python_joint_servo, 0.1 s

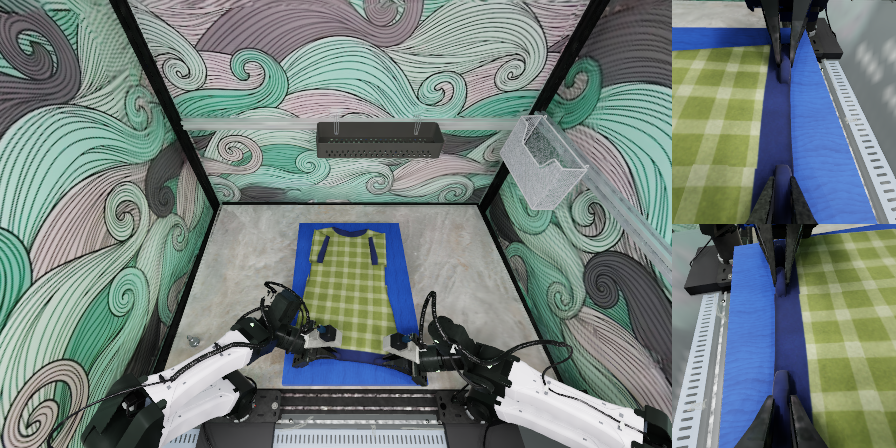R joints 53 36 15 -16 -27 -13, 83 -70 119, 8 83 -54, 99 -14 -7, 11. L joints -37 56 23 -21 47 40, 101 70 120, -13 -83 -55, -99 11 7, 11. Camera -135 57 899, 65 0 -76, 0 -100 0
right.servo_j([0.922, 0.623, 0.255, -0.282, -0.463, -0.232])
right.gripper.move(0.011)
left.servo_j([-0.654, 0.977, 0.406, -0.370, 0.820, 0.704])
left.gripper.move(0.011)

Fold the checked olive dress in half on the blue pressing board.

right.servo_j([0.847, 0.633, 0.334, -0.390, -0.555, -0.284])
right.gripper.move(0.000)
left.servo_j([-0.662, 0.954, 0.475, -0.456, 0.826, 0.672])
left.gripper.move(0.000)
